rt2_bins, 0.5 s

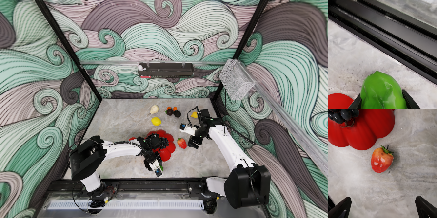R 254 -238 138, 15 26 -95, 90 -43 3, 93. L 111 -25 25, -36 -39 -85, -53 83 -16, 50. Camera -58 -62 799, 65 0 -76, 0 -100 0

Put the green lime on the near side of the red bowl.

0 128 128 128 128 128 128 1 128 128 128 127 127 128 132
